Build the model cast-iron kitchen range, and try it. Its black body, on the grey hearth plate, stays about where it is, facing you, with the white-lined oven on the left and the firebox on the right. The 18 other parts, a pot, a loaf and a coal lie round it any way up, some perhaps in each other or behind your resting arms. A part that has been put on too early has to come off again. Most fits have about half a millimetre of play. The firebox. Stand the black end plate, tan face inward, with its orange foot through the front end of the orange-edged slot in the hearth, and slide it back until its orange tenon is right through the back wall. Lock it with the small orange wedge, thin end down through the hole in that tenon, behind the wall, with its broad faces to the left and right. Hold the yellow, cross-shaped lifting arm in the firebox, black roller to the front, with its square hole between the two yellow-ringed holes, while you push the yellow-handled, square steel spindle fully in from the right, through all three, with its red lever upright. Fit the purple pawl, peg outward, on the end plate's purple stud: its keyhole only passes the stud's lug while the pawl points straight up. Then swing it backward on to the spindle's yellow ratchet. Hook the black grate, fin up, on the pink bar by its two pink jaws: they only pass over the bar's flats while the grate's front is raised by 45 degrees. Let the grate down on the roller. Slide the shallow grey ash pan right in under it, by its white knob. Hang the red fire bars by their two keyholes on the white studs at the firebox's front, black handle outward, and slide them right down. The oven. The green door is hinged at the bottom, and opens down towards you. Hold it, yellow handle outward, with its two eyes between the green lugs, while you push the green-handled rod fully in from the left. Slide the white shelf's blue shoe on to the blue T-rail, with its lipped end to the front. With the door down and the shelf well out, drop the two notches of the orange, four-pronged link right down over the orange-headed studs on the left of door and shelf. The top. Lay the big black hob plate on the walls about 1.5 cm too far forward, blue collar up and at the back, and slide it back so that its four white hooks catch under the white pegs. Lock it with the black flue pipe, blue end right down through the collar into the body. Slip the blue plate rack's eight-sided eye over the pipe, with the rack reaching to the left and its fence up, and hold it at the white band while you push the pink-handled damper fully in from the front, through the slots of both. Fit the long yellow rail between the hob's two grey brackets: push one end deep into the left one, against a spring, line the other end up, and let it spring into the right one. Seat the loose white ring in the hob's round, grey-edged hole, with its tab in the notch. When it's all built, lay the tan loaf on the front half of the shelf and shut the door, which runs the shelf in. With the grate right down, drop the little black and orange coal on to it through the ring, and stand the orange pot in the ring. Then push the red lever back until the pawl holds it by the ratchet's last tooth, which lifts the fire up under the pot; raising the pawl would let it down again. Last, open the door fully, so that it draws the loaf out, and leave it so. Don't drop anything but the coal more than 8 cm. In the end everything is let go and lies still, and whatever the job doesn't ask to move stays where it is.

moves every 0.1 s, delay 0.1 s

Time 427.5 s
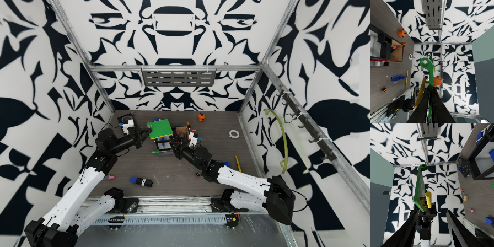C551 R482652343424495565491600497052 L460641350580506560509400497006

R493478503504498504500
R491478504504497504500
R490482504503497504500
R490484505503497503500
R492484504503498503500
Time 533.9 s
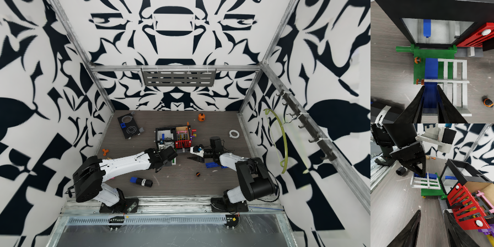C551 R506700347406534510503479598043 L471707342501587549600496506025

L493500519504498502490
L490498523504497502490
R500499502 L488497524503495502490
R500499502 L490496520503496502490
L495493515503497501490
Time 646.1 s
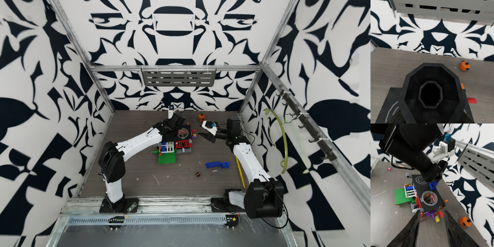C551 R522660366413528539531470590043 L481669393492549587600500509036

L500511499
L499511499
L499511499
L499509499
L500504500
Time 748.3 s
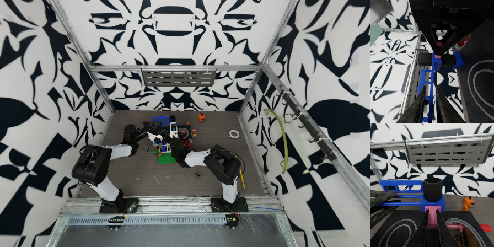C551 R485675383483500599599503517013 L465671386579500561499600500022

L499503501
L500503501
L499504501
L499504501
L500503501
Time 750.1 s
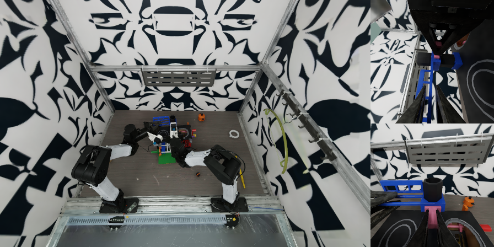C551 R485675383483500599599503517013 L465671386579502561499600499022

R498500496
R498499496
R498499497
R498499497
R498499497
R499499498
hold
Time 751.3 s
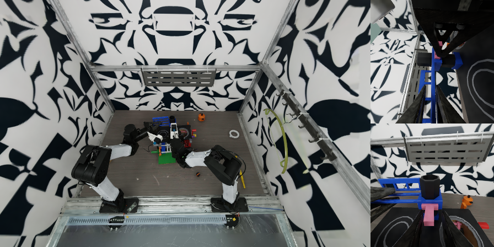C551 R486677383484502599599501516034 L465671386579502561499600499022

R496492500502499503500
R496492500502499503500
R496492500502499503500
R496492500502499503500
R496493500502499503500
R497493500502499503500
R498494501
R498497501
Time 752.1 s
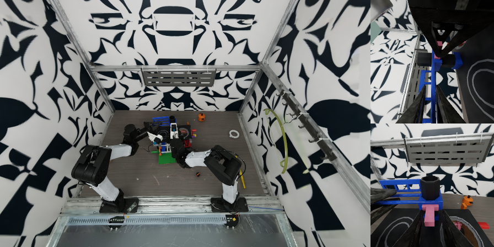C551 R485676383484501599599502516034 L465671386579502561499600499022

hold
hold
R500502500
R500502500
R500502500
R500502500
R500502500
R500502500
R500502500
R500502500
R500502500
R500502500
R500502500
R500502500
hold
R500502500
R500502500
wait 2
R507502489500503500500 L493501489500503501500
R514501477500507500500 L486501478500506501500
R510519457493499495500 L476503472499504500500
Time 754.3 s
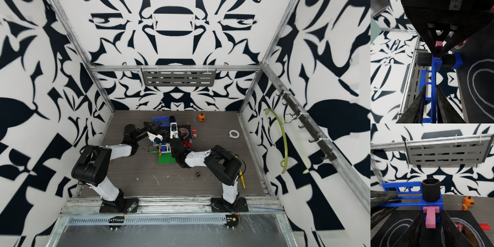C551 R485676382484500599599503516034 L464671385579501561499600499022

R504531443487491490500 L470504470498501500500
R523519457483490492500 L474504475497501500500
R542505478481493494500 L479504479496501499500
R566496501481500496500 L484509482492501498500
R580497514480505496500 L487516483487501497500
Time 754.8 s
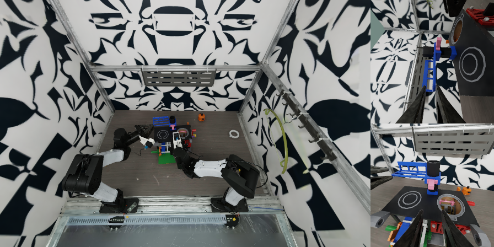C551 R492677366475515596597500525034 L453670378578501563499600500022

R585515514477508492500 L481525483475498494500
R585530509474508489500 L473532484465495490500
R582537500472508488500 L461532486457487485500
R581537495472508489500 L455531488452482481500
R579536487471508489500 L454527489451477479500
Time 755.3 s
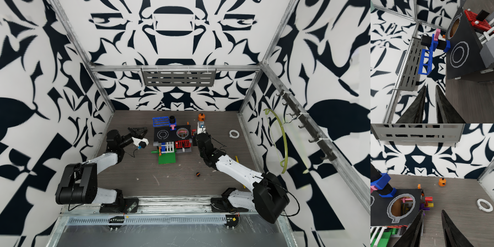C551 R528676373492537593600500509034 L442673376572511569509597476022

R577534482471508489500 L453523490451474477500
R572534473469506489500 L456519490453472477500
R569535467467505490500 L457515489455470477500
R564538458464502491500 L460517482455469476500
R560539452461500493500 L461518476456468476500
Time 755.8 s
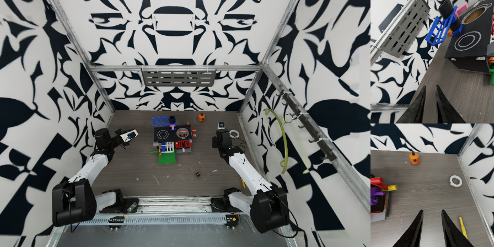C551 R561688367512566574599490492034 L424675374552531580544570444022

R553540445458496496500 L464519467457466476500
R548541441456494500500 L466518461458466477500
R541538443458493505500 L470518453459464478500
R535534447461493509500 L472517448460463478500
R524528457468492511500 L476516441463463480500
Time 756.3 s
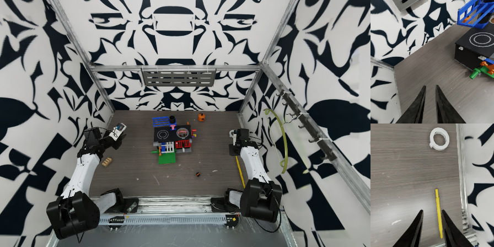C551 R586701350517592534598485491034 L409675366530555578580530448022

R516523464474491512500 L478514437465463481500
R509520473480491512500 L481508443473467485500
R507518479484492512500 L484503451480471489500
R504519482487494510500 L490509462486480492500
R501520482488496509500 L495515470490486494500
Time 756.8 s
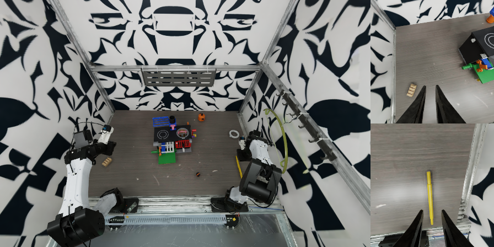C551 R595710341505599509600495497034 L400675349511573567598505479022

R497514485491497507500 L499515479493492495500
R495509487493497506500 L502515485494496496500
R494504489495498504500 L502513489495498497500
R494503489496498504500 L502512491495498497500
R495503489495498504500 L502512492496498497500
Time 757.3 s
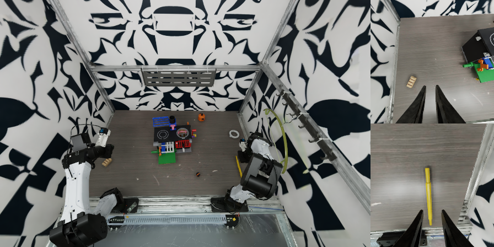C551 R596713340502600504600498499034 L399675345507575566599502487022

R495503489495498504500 L502511492496498497500
R495503490496499503500 L502509493496499497500
R496503492497499503500 L502504496
R497502495 L501502498
R498502496
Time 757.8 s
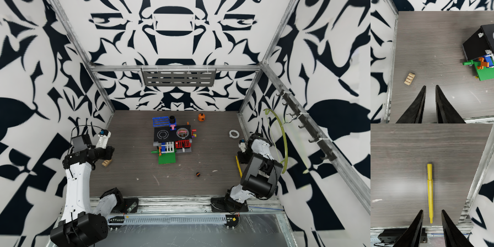C551 R595713338499600502600501500034 L399678343507578563599500489022

R498502498
R499502499
R499502499
hold
hold
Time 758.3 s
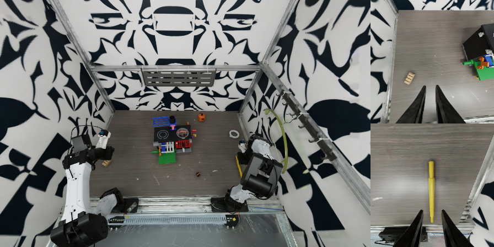C551 R595714337498600501600502500034 L399678343507578562599499489022

hold
hold
hold
hold
hold
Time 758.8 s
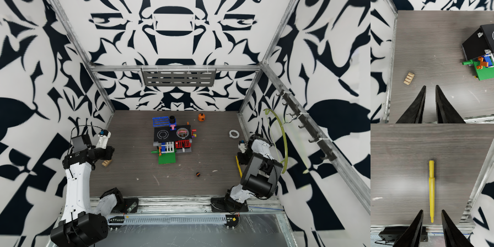C551 R595714337498600500600502500034 L399678343508578562599499489022

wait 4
R502510505501499498500
R504519508503499497500
R504518507502499497500
R502519505
R502516505501499498500
R500518502
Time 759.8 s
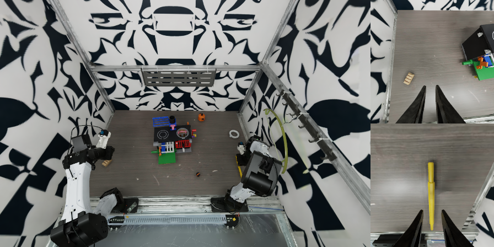C551 R595720337498600501600502501034 L399678343508578562599498489022

R501513502
R501510502500499499500
R501508503
R500510501
R499511500499499499500
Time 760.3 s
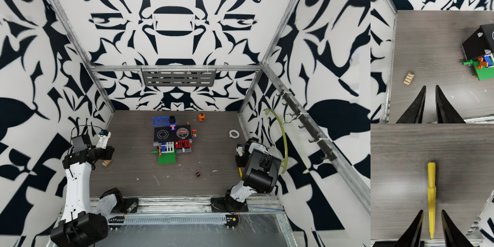C551 R595725337498600501600502501034 L399678343508578562599498489022

R499510500
R500509501499499499500
R501508501
R501505501
R501503501
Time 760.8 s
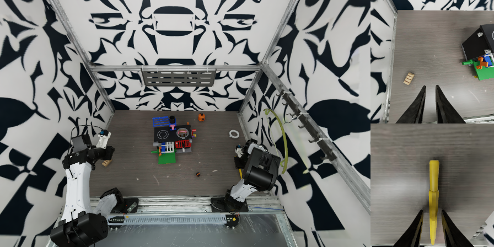C551 R594729336498600500600502501034 L399678343508578562599499489022

hold
hold
hold
R500501500499499499467
R500501500499500499467
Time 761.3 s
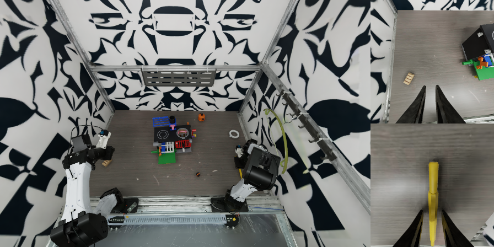C551 R594729337498600501600502501024 L399678343508578562599499489022

R501501499499500499486
R501501499499500499489
R501501499499500500489
R501501500499500500489
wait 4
R496488491495500502490 L521486514506506487500
R491476483492500504490 L543472528511513474500
R485465483492497504490 L561461539512519463500
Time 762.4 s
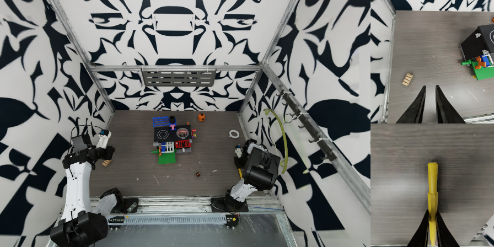C551 R593728336497600498600503502012 L401678344513577563599494486022

R481457489495495504490 L571453544511522458500
R468452498501486502490 L576453537507524455500
R456451504504480501490 L578454529503525454500
R441452507508471500490 L576455519499526454500
R435452509512466499490 L573455513496527456500
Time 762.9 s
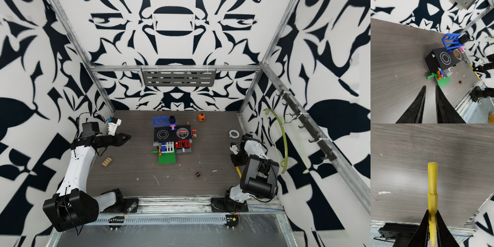C551 R583715336497600497598503519012 L426667359563554557578451461022

R431454510516463499490 L563462511496526463500
R430454512519461499490 L554470511497524469500
R429453514523461499490 L538490508494517479500
R429451517526461498490 L526508505491512486500
R429448519529463498490 L515507501493507492500
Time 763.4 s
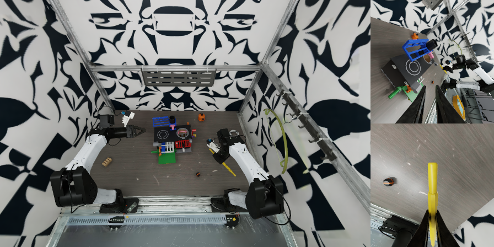C551 R552700340495599516574493567012 L446662365590528532541424450022

R428445524532465499490 L510503499496504495500
R429446526533470500490 L507498496498503496500
R430446526532473500490 L507498495498503497500
R434453526530479499490 L506498494498503497500
R438459528527483498490 L506499494498503497500
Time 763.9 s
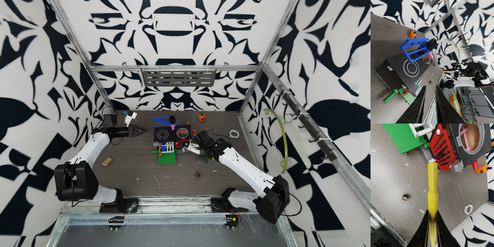C551 R522685344483590541534466588012 L447664366592525529537421451022

R445470528524488497490 L505499495498502498500
R450475529521491497490 L504500497
R456480528519494497490 L502499498
R460483527518496496490
R465487525516497496490
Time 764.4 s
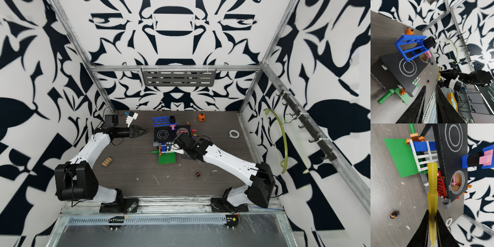C551 R502682350482582554513448584012 L449664365593524527534419452022

R468490523514498496490
R474493522513499497490
R477494520511499497490
R480493518510500498490
R482492517509500499490
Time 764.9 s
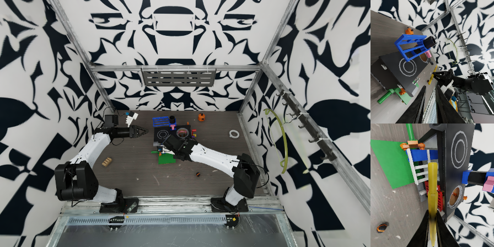C551 R493688355489579560503440580012 L449664365593524527534419452022

R484491516509500500490
R486491514508500500490
R486491514508501500490
R486491513508501500490
R487491513507501500490
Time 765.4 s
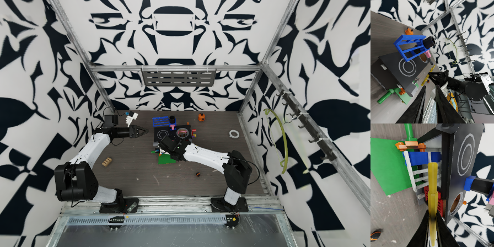C551 R489691357493578563499437578012 L449663365593524527534419452022

R488492512507501501490
R488491511506500501490
R487491510505500502490
R489489509505500502490
R490487508505500503490
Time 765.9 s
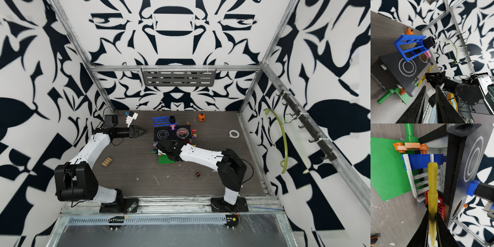C551 R487695358496577564496436577012 L449663365593524527534419452022

R492485508505500503490
R492485507505500503490
R492485508505500503490
R492485508505500504490
R493487507505500503490
R496492504503500502490
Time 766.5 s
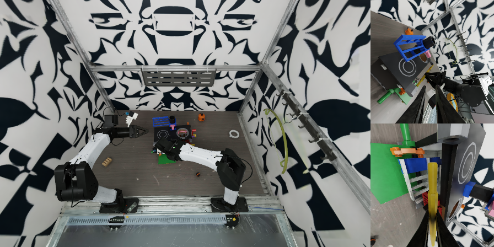C551 R486693360495575566497434575012 L449663365593524527534419452022

R499495502
R500497501
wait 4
R497497500501502500490
R495497500501503500490
R495497500501503500490
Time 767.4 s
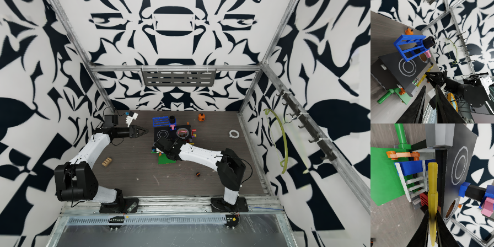C551 R484691360494574567498433574012 L449663365593524527534419452022

R499502500500503499490
R503506501499503499490
R503507500
R503506500
R503506500
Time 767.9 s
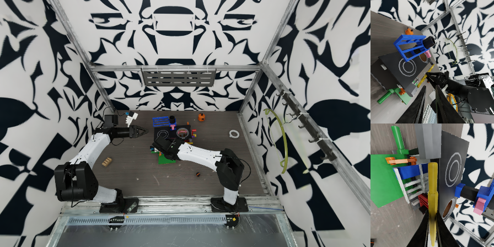C551 R483689361494573568499432573012 L449663365593524527534419452022

R503506500
R503505499
R503503499
R502502499
R502502500
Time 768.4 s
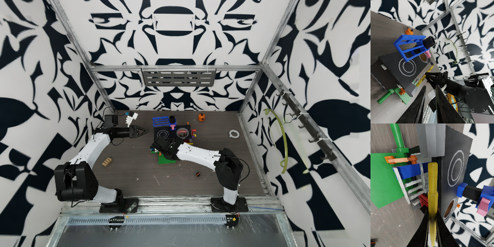C551 R483690361496573568500432573012 L449663365593524527534419452022

R501501500
hold
R498501499
R496501499500499499490
R494501499
R492500499
R492498499
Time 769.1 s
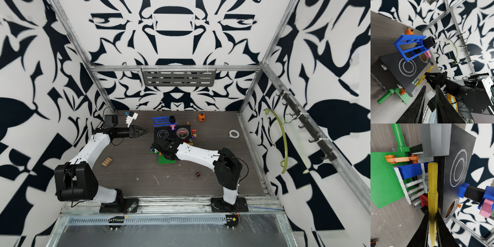C551 R483691361497574567499433574012 L449663365593524527534419452022

R494497499
R496497499
R497498498
R497498498
R497498499
R497498499
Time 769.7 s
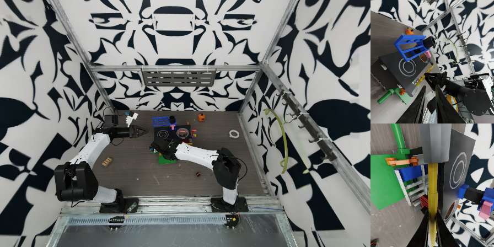C551 R482691361497574567499433574012 L449663365593524527534419452022

R497498499
R497499499
R498500499
R499501500
R499501500
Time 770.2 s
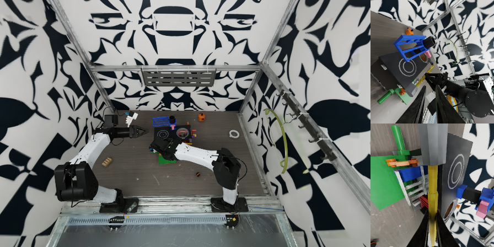C551 R481690360497573568499432573012 L449663365593524527534419452022

hold
R496501499
R493501498499499501490
R491501498
R492501497498499502490
R493501498
R493500498499499501490
R490500498
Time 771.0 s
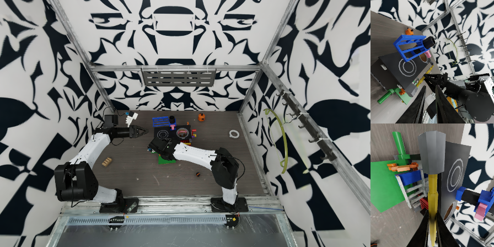C551 R479690360496573568499432573012 L449663365593524527534419452022

R488500497
R490500497
R492500497
R494500498
R494501498
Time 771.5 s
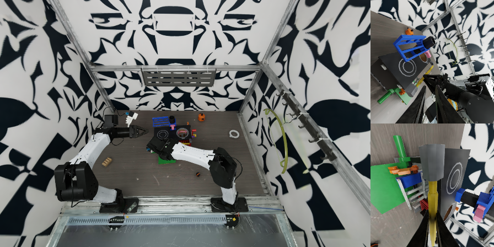C551 R478690360497573568499432573012 L449663365593524527534420452022

R494500498
R494501498
R494501498
R494501498
R495500498
R496500498
R496500499
R497500499
R497500499
R498500499
R498500499
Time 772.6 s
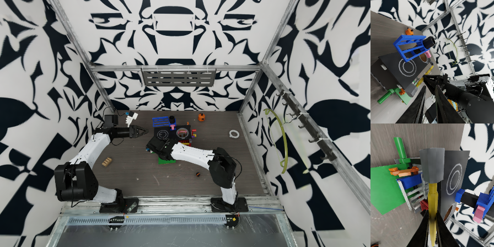C551 R477690360496573568499432573012 L449663365593524527534420452022

R498500499
hold
R498500501500497500490
R497500503500495500490
R499500504500494499490
R501501504499494499490
R503502504499494500490
R504502504499495500490
R504502503499496500490
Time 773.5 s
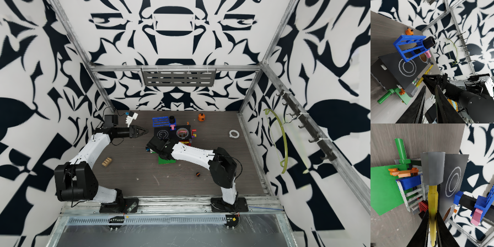C551 R476690361494573568495431573012 L449663365593524527534420452022

R504502503499497500490
R504502502
R504502502
R504502502
R504502502
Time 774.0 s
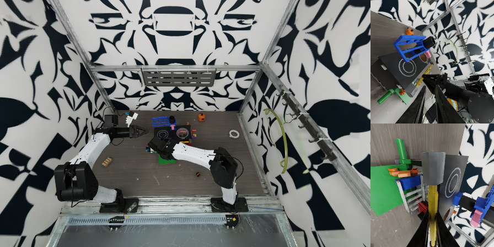C551 R476690361493573568494431572012 L449663365593524527534420452022

R504502502
R504502502
R503502500
R502502499499497501490
R502502499499497501490
R502502499499497501490
R502502499499497500490
R502502499498497500490
R502502499498497500490
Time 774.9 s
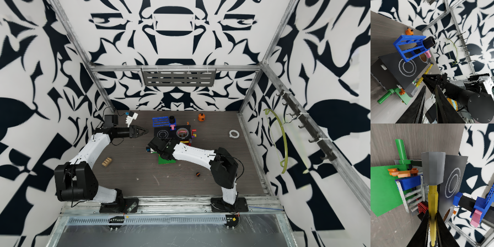C551 R476690362492572569494431572012 L449663365593524527534420452022

R502502499
R502502499
R502502499
R504502500
R506502501498498500490
R507502501
R508502501
R508502500
R508502500
R508501500
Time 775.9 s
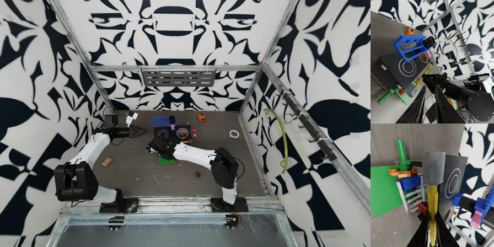C551 R476690362491572568494431572012 L449663365593524527534420452022

R508501500
R508501500
R508501500
R508501500
R507500500
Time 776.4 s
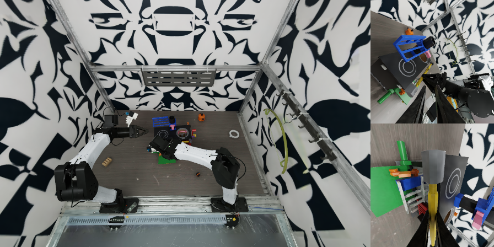C551 R477691362489573567494432573012 L449663365593524527534420452022

R505500499
R505501499
R505501499
R504501499
R504501499
R503501499
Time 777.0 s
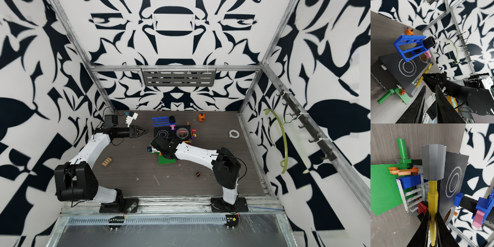C551 R477690362489573567493432573012 L449663365593524527534420452022

R503501499
R503501499
R503500500
R502500500
hold
R502500500
R503500500
R504500500
R505501500
R505500500
R504501500
R503501500
R503501500
R503501500
R503501500
R503501500
